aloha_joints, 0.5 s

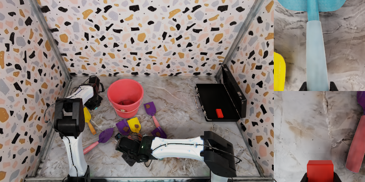R joints 75 108 74 -36 9 24, 139 95 67, 26 29 -92, 75 -66 0, 28. L joints -1 121 89 -47 -13 -54, 446 335 47, 22 20 -95, 81 -58 6, 24. Camera -132 58 876, 65 0 -76, 0 -100 0
[-0.020, 2.119, 1.556, -0.815, -0.219, -0.940, 0.26, 1.309, 1.880, 1.290, -0.620, 0.154, 0.419, 0.31]

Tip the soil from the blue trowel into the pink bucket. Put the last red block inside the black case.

[-0.015, 2.082, 1.574, -0.828, -0.227, -0.931, 0.14, 1.308, 1.874, 1.283, -0.621, 0.154, 0.417, 0.00]
